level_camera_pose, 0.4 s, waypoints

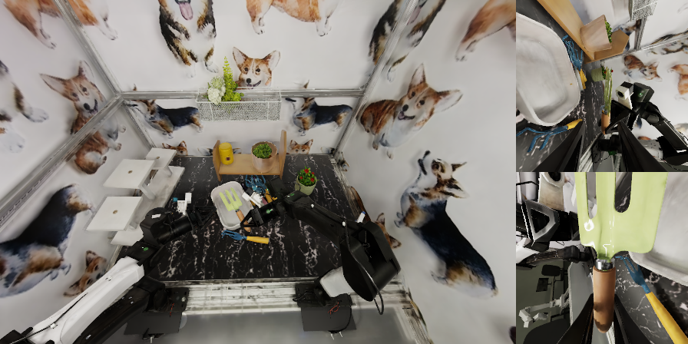R -47 622 268, -84 49 -21, 34 79 51, 23. L -173 585 297, 77 22 60, 33 -94 -9, 43. Camera 790, 0 76 65, 100 0 0
R488656317416549479534579551023 L457646324577522560533406491043

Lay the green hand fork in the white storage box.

R479649318405524479514591538000 L460645324584509554521403484042
